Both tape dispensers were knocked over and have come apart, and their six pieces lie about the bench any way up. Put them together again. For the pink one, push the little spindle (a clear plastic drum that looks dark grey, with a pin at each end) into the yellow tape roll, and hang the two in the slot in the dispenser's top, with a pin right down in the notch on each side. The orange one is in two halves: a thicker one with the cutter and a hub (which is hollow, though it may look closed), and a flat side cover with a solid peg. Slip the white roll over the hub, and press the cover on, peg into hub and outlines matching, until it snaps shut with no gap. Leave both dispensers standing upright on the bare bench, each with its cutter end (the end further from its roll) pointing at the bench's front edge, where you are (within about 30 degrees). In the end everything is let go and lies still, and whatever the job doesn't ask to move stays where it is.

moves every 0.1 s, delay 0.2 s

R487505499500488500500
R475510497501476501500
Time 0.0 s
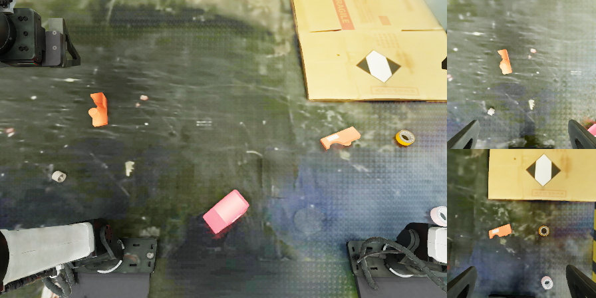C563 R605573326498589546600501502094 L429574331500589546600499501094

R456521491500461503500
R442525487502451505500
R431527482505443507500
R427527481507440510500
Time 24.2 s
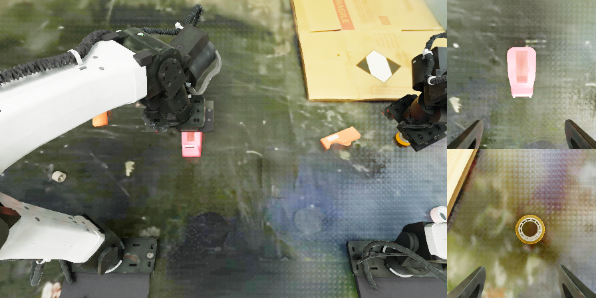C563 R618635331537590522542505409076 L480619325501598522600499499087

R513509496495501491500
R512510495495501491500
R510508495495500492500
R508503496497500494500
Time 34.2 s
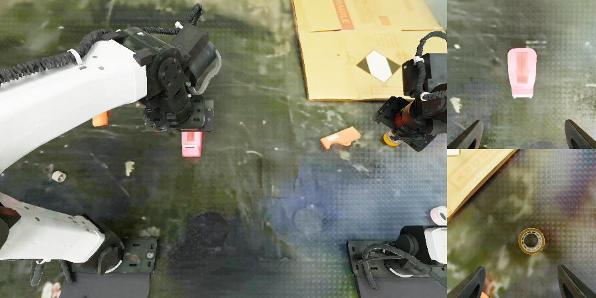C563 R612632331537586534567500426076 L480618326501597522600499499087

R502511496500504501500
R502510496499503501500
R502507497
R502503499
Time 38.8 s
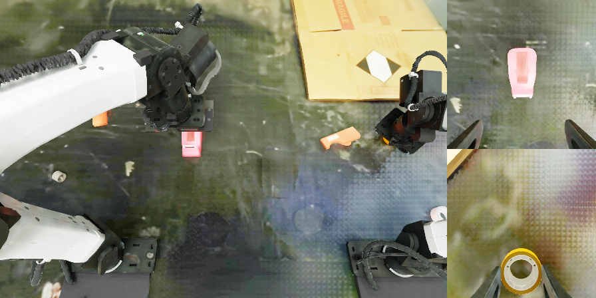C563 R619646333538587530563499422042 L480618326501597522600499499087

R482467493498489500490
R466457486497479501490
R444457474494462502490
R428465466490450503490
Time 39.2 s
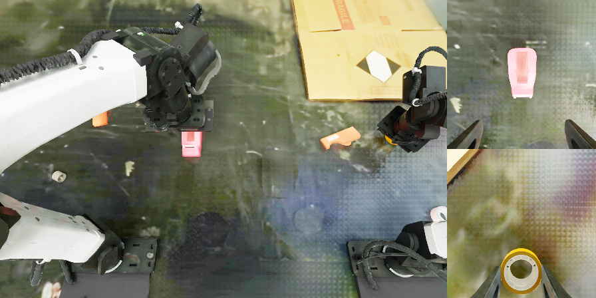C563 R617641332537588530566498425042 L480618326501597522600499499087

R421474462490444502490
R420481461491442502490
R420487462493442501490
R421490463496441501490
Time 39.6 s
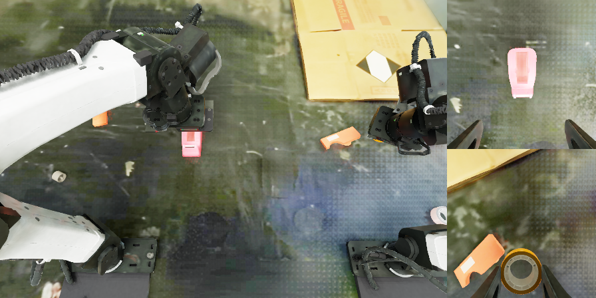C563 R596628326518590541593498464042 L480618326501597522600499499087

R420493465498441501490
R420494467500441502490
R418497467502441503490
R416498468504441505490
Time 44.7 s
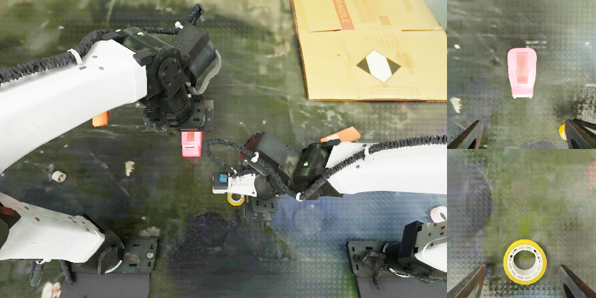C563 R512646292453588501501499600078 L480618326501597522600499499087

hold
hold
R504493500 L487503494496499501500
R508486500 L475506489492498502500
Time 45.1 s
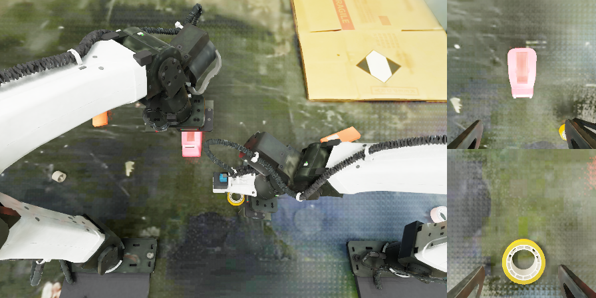C563 R512646292453588502502499600078 L480618326501597522600499499087

R513473499 L452511484488492502500
R518461498 L432516479483486503500
R516452498 L420518473480480501471
R513450498499499498500 L419518472479477498471
R507456499 L420519470479473495485
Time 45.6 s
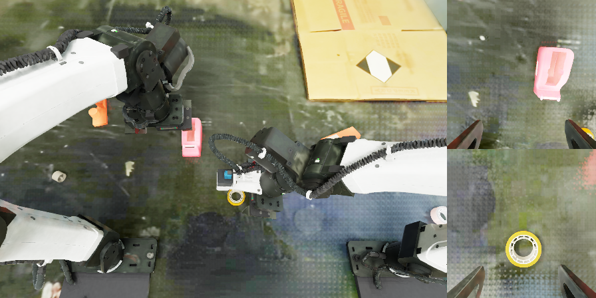C563 R515640292453588503504499600078 L464621325495599514599503512080

R504463499499498499500 L423519469479470492500
R506477498 L427520468479469488500
R506485497 L431523467479468485500
R504487499 L433521469481468482500
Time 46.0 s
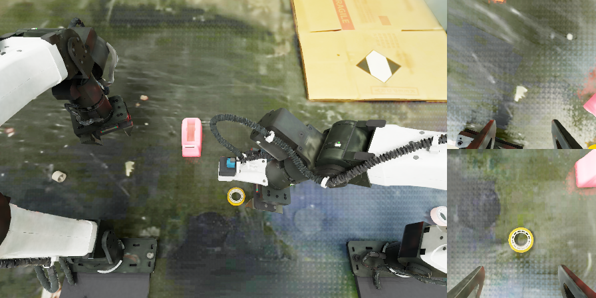C563 R516629292453588503504499600078 L434626321496600497589505546059

R501486500501497502500 L434515475485469480500
R500485501501497503500 L438512482490472481500
R499485500502497503500 L443512484492476481500
R498485500501498503500 L462509486495483483500
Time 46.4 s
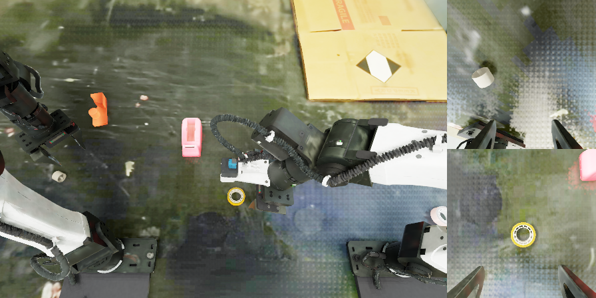C563 R517629292456590502504500600078 L406633313513597482564506577059

R498489499501498502500 L477507489496489485500
R499495498 L498502490497495488500
R500500498 L510499493498498489500
R500501498 L515498493498499490500
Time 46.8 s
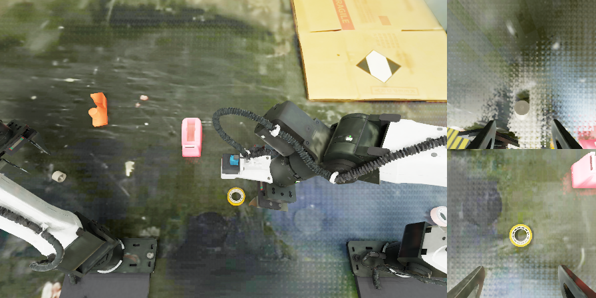C563 R517625292454588503503498600078 L387637310525595483547504588059

L515498494497499491500
L514498494497499491500
L513498494498499491500
L511499495498499493500
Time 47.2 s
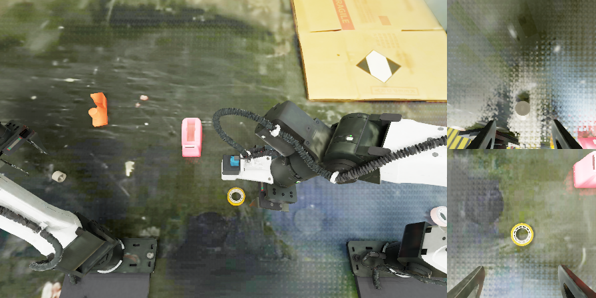C563 R517625292454589502502499600078 L387637310527595483547503588059

L509500496498499495500
L505500498499499497500
L503500498
hold
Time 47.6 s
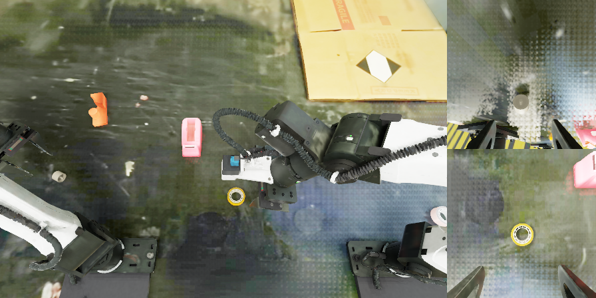C563 R517625292454589502502499600078 L390637309532593482546501589059

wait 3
L500509498500498501500
L501516497501497501500
L501517498501497501500
L500518499501497502500
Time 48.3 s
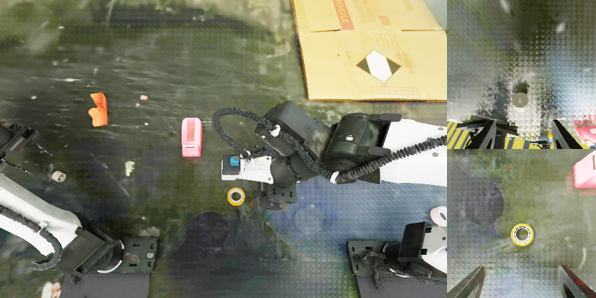C563 R517625292454589502502499600078 L391637309534592481546501589059

L499517501502498503500
L500518500501498502500
L500516500501497502500
L500514501501497502500
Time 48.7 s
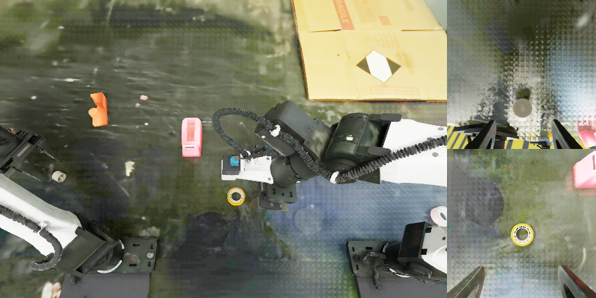C563 R517625292454589502502499600078 L393641307535591481546501589059

L501514500501498502500
L502513499501498502500
L502513499
L500511500501498502500
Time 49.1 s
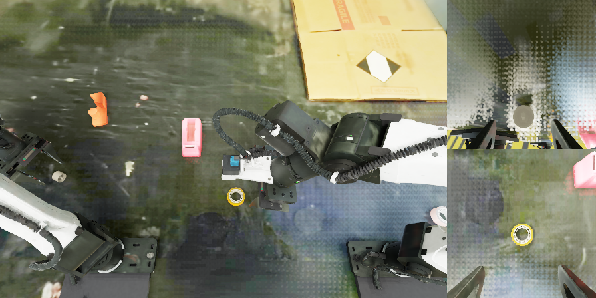C563 R517625292454589502502499600078 L394644306536591481546501589059

L498508502501498502500
L497506503501498503500
L497505503501498502500
L498505503501498502500
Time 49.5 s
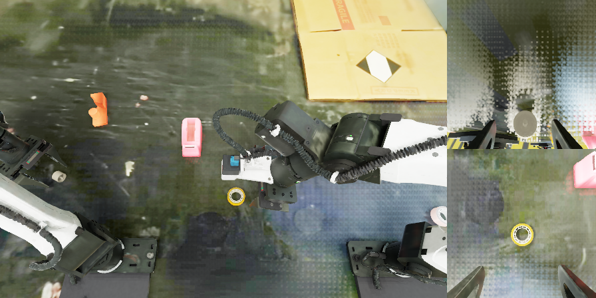C563 R517625292454589502502499600078 L395646305536591480546501589059

L498505503501498502500
L498505502
L499503501
hold
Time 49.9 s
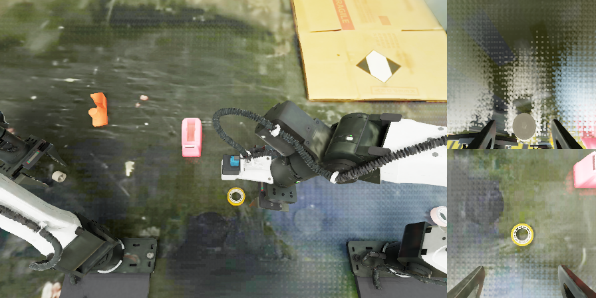C563 R517625292454589502502499600078 L395646306535592481545501589059

hold
hold
hold
L501500499499500500460
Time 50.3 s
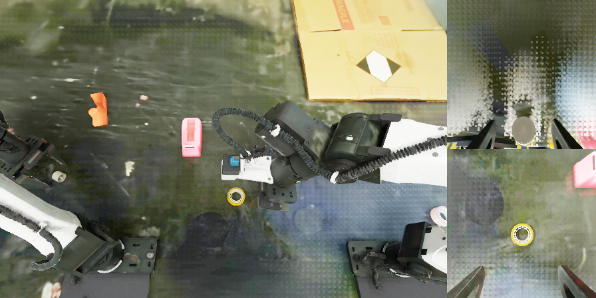C563 R517625292454589502502499600078 L394647306535592482544501590059

L501500499499500500460
L501500499500500500460
L500500499500500500477
L500500500500500500478
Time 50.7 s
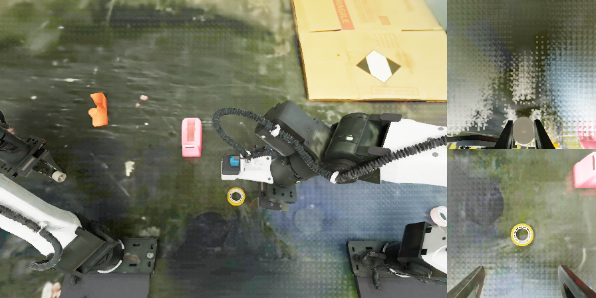C563 R517625292454589502502499600078 L395647306535592482544501590022

L500500500500500500478
R517500502497508496500 L501489500
R533499504494515491500 L502478499
R554490513493527489500 L521471495495504507490
R570478521494536488500 L539464491491507515490
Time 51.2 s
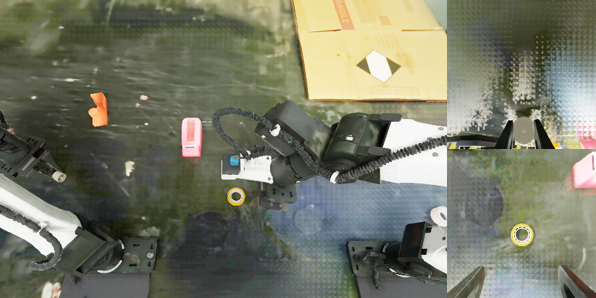C563 R518625292454589502504500600078 L395647306535592482543501590022

R580468526496544489500 L557467486490514524490
R584466527496548488500 L563474482490518529490
R585468527495550488500 L555484481494520530490
R584470526495550489500 L545489486499522529490
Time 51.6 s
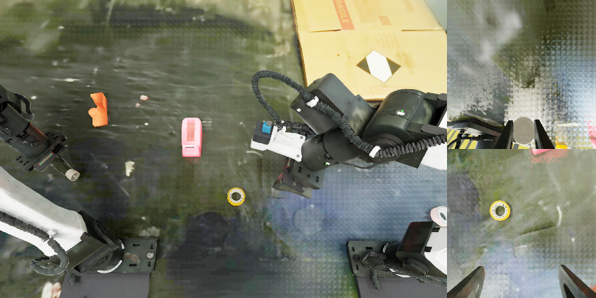C563 R534617300461591512537504593078 L410640304522594473553512584022

R578473523495547490500 L536490492505524527490
R571475520496543492500 L532491497510526525490
R555481513497533493500 L530491500514527522490
R543487507497524494500 L530491503517528519490
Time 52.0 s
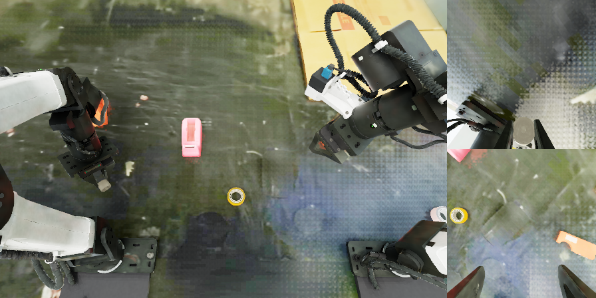C563 R555606313474593526577503563078 L431638298491594467573529562022

R528495498497514494500 L531491505520528516490
R520501494496509494500 L533491507522528513490
R514504493496505495500 L536490508525527510490
R513504493497504495500 L540490510527526507490
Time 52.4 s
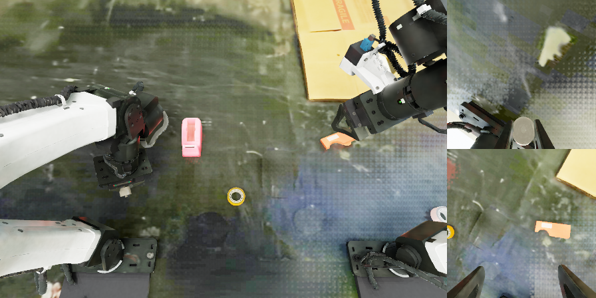C563 R565600318482593531589502545078 L445637295468594485587535535022

R512503495498504495500 L549489510531524502490
R512503495498504495500 L556488511534522497490
R510503496498504496500 L568486508536519491490
R508502497499503497500 L578485506537516486490
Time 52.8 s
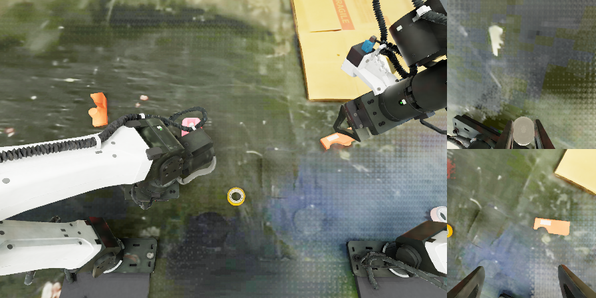C563 R566601317484594530590502543078 L460636293463592516593536510022

R505501498 L587485503535510481490
R502500499 L595482503534505475490
L590481502530501473490
L584481500526499473490
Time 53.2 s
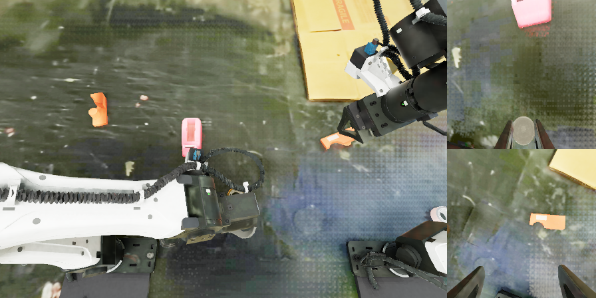C563 R568601316488595529591499541078 L482636289477585547596528496022

L565482502520498478490
L551482503516498482490
L533482506512498486490
L523483507510499489490
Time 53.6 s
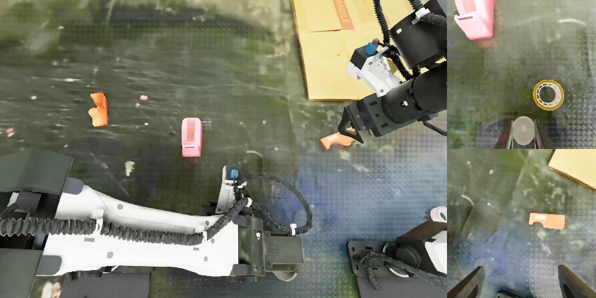C563 R569601316488595529591499540078 L503636286492578562599512497022

L517483507509499492490
L515484507508500493490
L515484506508501494490
L514484506508501494490
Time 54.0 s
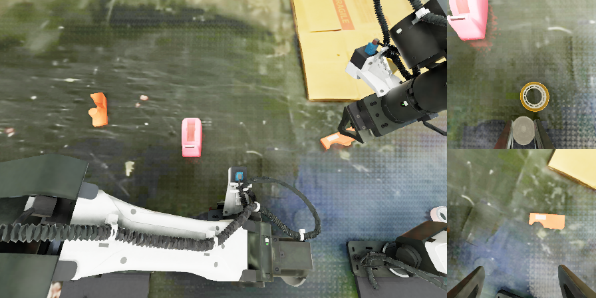C563 R569601316488595529591499540078 L506636286495577564600507500022

L512486505507501495490
L508490505505501496490
L504494504503500498490
L502497502
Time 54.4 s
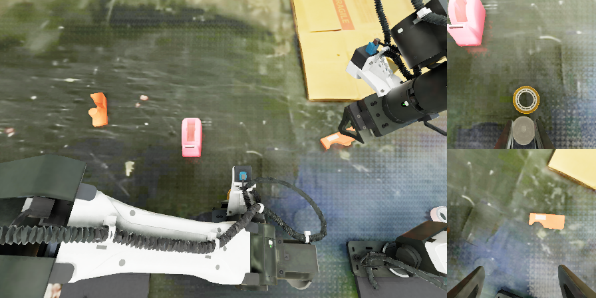C563 R569601316488595530591499540078 L509633287498574568600503499022

L501498501
hold
hold
hold
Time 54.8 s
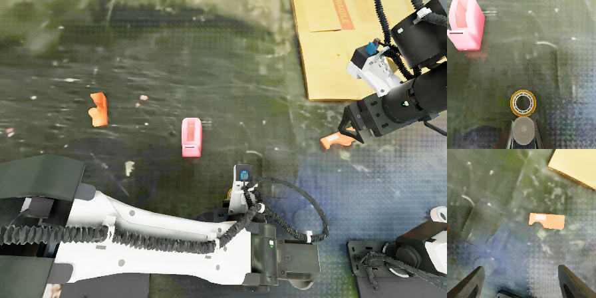C563 R569601316488595530591499540078 L510632288499572570600502499022

L500504507
L500508513
L499509512
L496511514
L494512512500502503490
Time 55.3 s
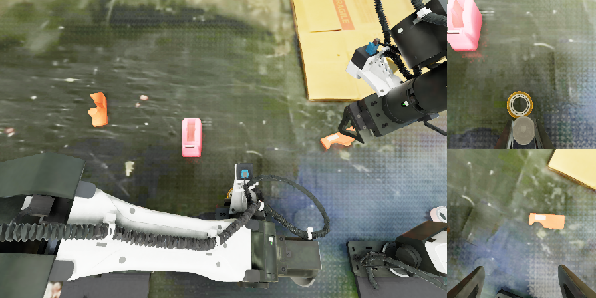C563 R569601316488595530591499540078 L511632289501572569600499500022

L494513511500502504490
L494512510500502504490
L494511509500502504490
L493513506500502504490
